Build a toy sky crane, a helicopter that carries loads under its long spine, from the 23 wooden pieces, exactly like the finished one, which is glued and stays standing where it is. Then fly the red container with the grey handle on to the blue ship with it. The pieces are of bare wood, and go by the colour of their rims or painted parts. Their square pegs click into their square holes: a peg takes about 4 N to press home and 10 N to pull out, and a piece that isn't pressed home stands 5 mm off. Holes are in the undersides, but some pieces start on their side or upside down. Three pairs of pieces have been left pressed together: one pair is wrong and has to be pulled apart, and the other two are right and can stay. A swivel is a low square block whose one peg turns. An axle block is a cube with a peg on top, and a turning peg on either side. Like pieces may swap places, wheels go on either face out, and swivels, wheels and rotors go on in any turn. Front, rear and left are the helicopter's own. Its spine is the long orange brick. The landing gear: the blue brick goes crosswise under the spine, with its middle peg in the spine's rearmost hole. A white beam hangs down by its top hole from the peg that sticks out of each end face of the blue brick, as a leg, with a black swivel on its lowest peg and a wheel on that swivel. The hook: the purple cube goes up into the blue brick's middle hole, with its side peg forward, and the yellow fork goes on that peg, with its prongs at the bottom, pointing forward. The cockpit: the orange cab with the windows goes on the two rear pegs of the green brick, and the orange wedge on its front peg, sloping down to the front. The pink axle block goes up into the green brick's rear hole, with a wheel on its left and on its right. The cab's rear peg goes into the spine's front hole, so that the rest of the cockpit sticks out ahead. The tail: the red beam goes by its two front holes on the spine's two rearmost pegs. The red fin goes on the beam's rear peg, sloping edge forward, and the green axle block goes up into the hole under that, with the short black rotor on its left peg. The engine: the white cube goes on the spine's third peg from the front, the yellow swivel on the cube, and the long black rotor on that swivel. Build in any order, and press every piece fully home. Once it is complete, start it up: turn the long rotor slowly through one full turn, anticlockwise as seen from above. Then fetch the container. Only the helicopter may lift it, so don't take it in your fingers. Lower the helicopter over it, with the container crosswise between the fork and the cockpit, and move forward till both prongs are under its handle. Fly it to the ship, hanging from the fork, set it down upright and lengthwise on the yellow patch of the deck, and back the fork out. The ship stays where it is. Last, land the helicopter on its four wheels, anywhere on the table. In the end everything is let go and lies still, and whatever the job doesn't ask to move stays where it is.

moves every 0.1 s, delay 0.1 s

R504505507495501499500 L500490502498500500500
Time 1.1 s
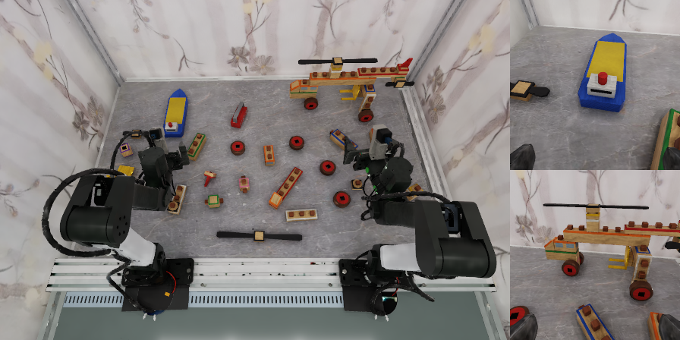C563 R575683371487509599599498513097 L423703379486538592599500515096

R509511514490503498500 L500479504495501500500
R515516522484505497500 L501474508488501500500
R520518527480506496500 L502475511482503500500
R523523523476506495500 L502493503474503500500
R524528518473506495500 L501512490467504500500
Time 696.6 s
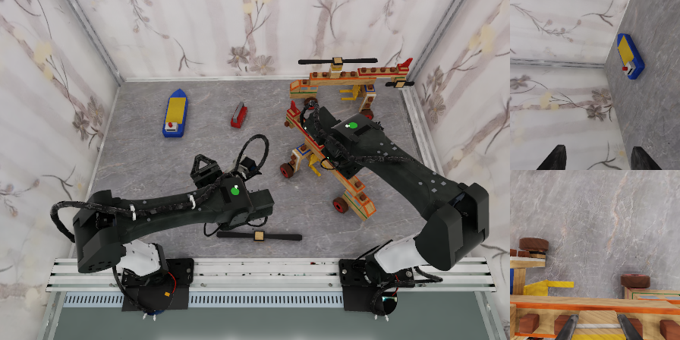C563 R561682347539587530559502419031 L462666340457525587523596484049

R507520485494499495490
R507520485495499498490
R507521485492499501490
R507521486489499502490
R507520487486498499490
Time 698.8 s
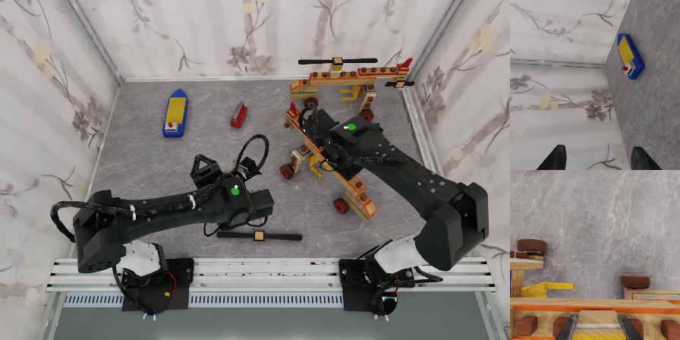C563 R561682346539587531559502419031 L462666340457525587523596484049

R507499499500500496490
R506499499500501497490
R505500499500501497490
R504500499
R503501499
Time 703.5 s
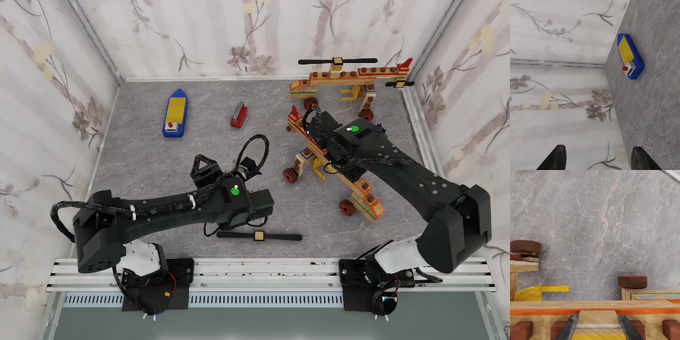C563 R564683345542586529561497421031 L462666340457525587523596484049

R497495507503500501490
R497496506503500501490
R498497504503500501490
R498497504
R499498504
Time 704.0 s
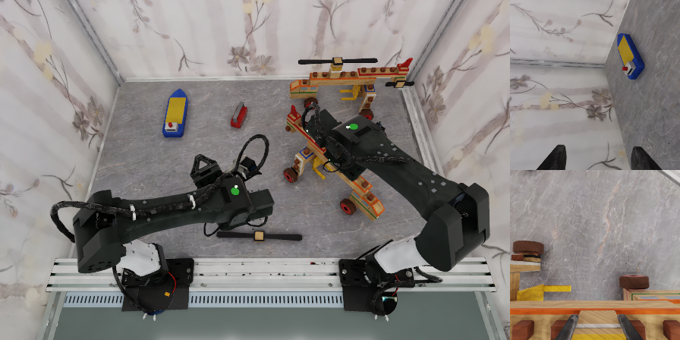C563 R564682345542586529561497421031 L462666340457525587523596484049

R499498503
R498498503
R499498503
R499498502
R499499501
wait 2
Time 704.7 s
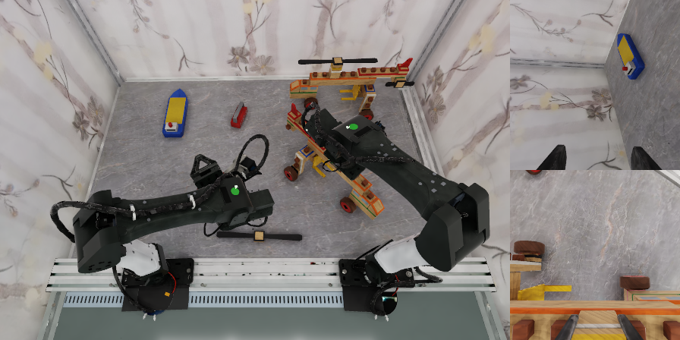C563 R563682346542585531561498421031 L462666340457525587523596484049

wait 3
R500503499 L489500505500495500500
R500506499500500500490 L480501510500491500500
R500506499500500500514 L467501514499485500500
R501506498499500499512 L459502516499482500500
R502506497499500499511 L466502513499485501500
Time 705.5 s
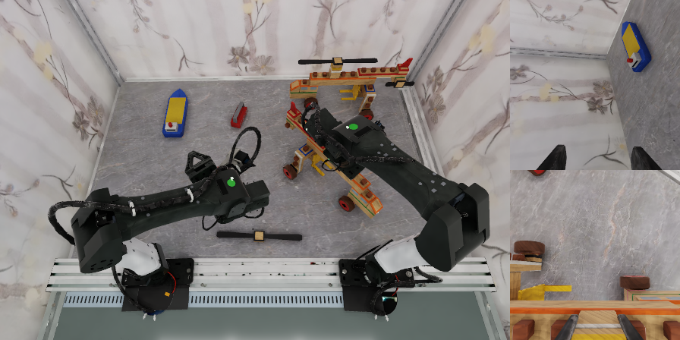C563 R563681348542585533561501421037 L456666343449525582524596486049

R503500493495500499500 L465502510499485501500
R503494492494499499500 L463503509498484501500
R503491492493499499500 L465503508498485501500
R508486497492498499516 L463504506498485501500
R514482502491497499515 L461504504498484501500
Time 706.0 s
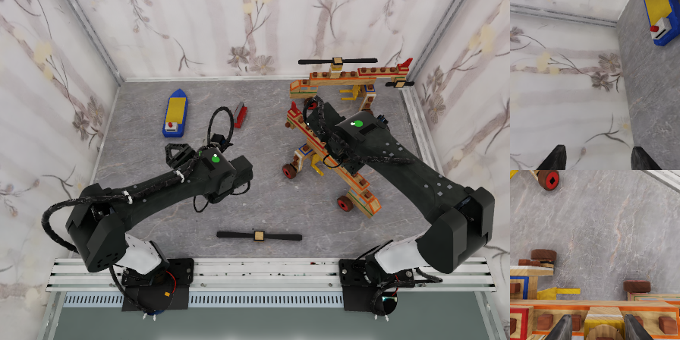C563 R563674350541583538561506421049 L440665349431525568527596492049

R514489500490496498508 L468504503498487501500
R501492495486489498500 L474504501498489501500
R486493491483482498500 L480504500498492501500
R481494491483482499500 L483504500498493501500
R474496489482478499500 L488504499498495501500
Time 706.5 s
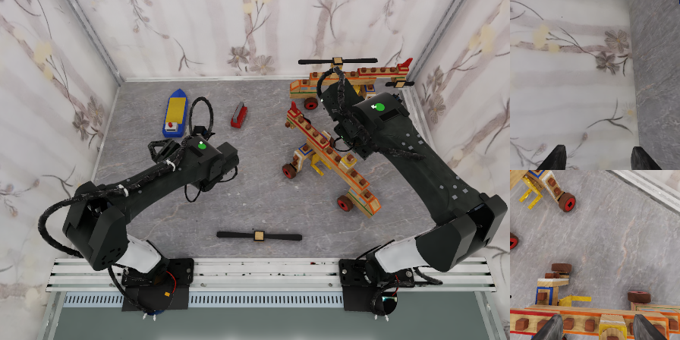C563 R565661355538581544565510424057 L430665350422525557528596496049

R471499485480476499500 L494504499498498501500
R473504485481478499500 L497504499
R471501484481476499500 L498504499
R469500482481474498500 L498504499
R473506484482478499500 L498503499
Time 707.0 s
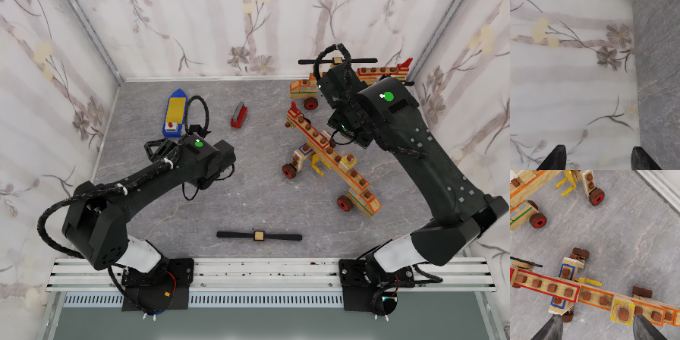C563 R557649355528583549580508441057 L428665350420525555528596497049

R471519483482477498500 L498503500
R469533483480474497500 L498503500
R462542483481470497500 L499502500
R458549484481468497500
R457552484483468498500
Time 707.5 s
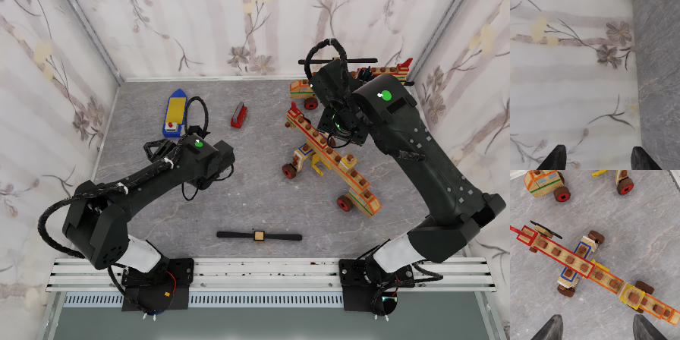C563 R546651352516587547594500467057 L428666350420525554527596495049

R456547483486468500500
R458544481487467501500
R458542480488467502500
R460541478489467502500
R460542476490467502500
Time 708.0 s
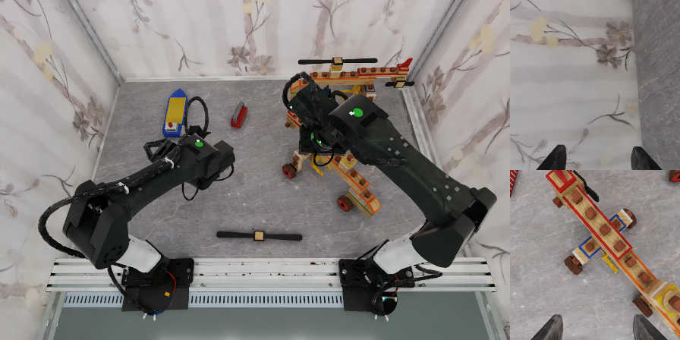C563 R535662349504589545600496497057 L428666350420525554527596495049

R461542473490467502500
R462542472491466502500
R464541471491466502500
R465541469491466502500
R467540467492466503500
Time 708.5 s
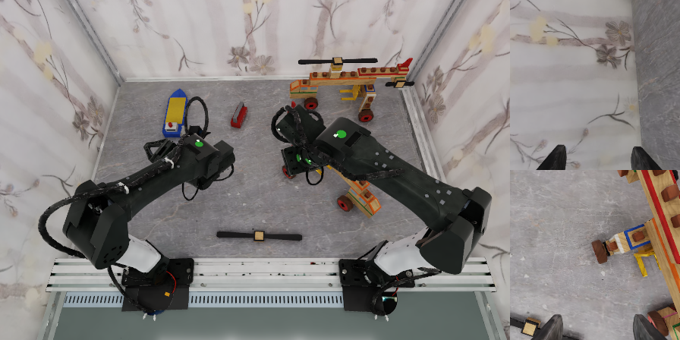C563 R524672343490591541595496532057 L428666350420525554527596495049

R468540465492466503500
R471540463493466503500
R471538462493466503500
R474538460494466503500
R475537459494466504500
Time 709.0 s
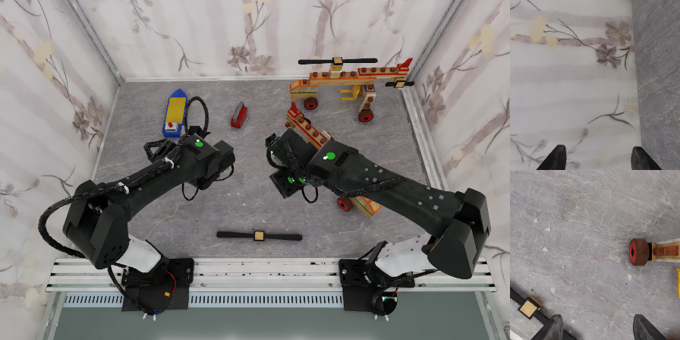C563 R514684334475591534576496565057 L428666350420525554527596495049

R478537458495466504500
R480536457495466504500
R482536456495465504500
R483535455495465504500
R486535453496465504500
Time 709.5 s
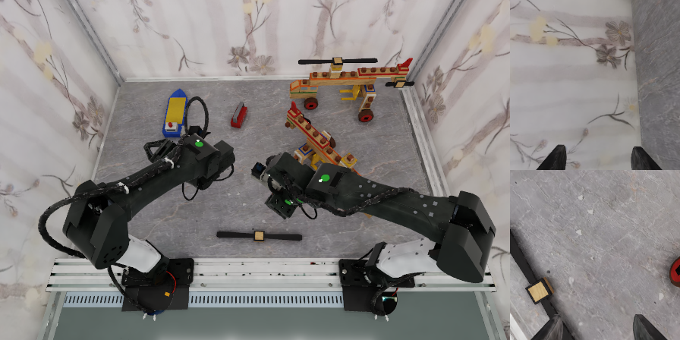C563 R508693325464590527552495585057 L428666350420525554527596495049

R488533453496466504500
R492526461495473504500
R494523464495476504500
R496522465494478504500
R498524463494478503500
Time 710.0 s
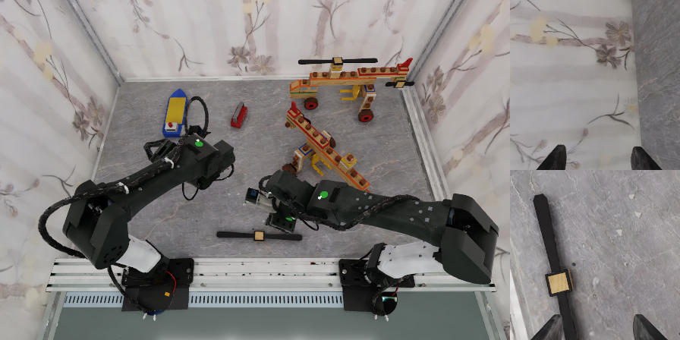C563 R505699316455587519526492596057 L428666350420525554527596495049

R499522467493481502500
R498522472493484501500
R497521475492487501500
R498524476492489500500
R500527475491490498500
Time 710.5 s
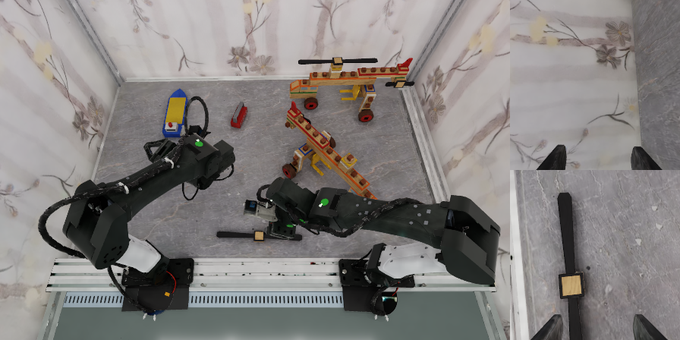C563 R502701312450585516514490598057 L428666350420525554527596495049

R501529475490490497500
R501531476490491497500
R503529477490491497500
R504526477490492497500
R505523477490492497500
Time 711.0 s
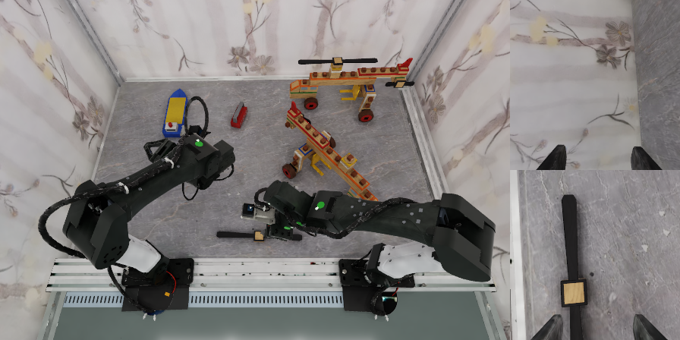C563 R501704312449584516512489599057 L428666350420525554527596495049

R506523477490492497500
R507523477490492496500
R507524477489492496500
R506520479490493496500
R503511484492495499500
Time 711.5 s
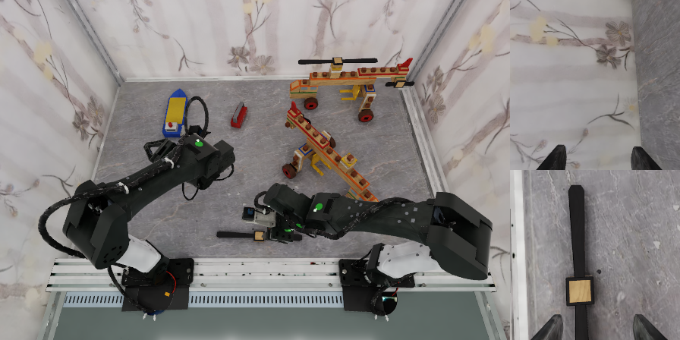C563 R502709309451587510508493599057 L428666350420525554527596495049

R500503489495496501500
R499500493497498501500
R499499497
hold
hold
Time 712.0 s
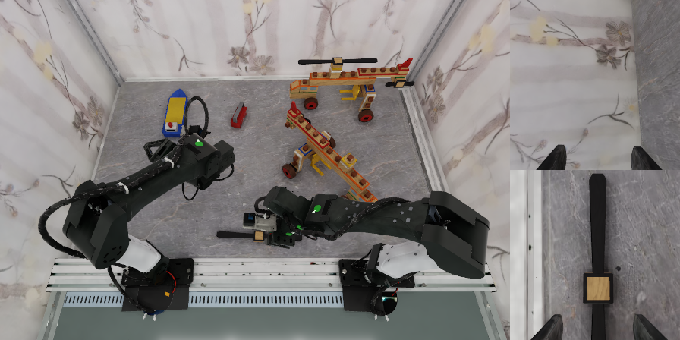C563 R502710306450587504505498600057 L428666350420525554527596495049

hold
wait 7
R495507501
R491514501
R491515501
R492517500
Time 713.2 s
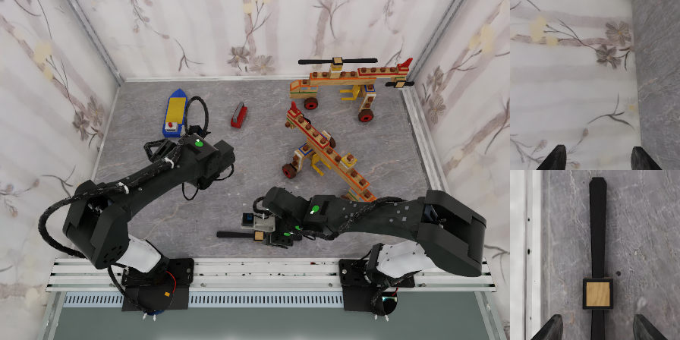C563 R500712306450587504504498600057 L428666350420525554527596495049

R492514501
R491514501
R494512501
R495511501
R495509500
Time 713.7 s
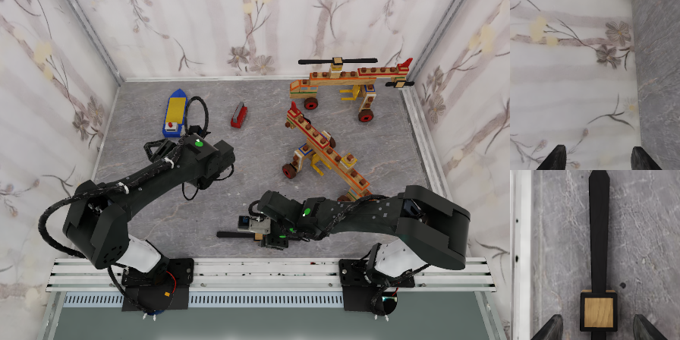C563 R498716306450587504504497600057 L428666350420525554527596495049

R495511500
R495512499
R496511500
R497508500
R499506500
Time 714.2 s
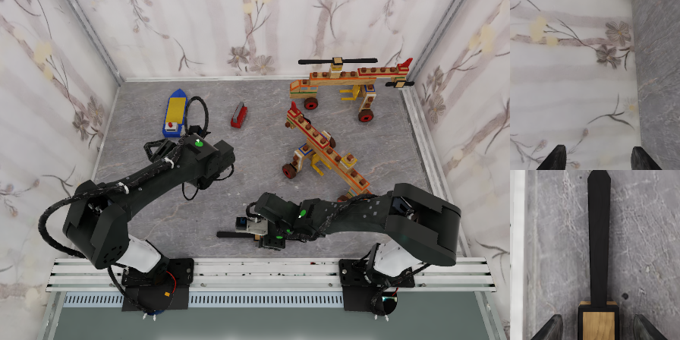C563 R496719306450586504504497600057 L428666350420525554527596495049

R500504500
R500505499
R501505499
R501505499
R501505499
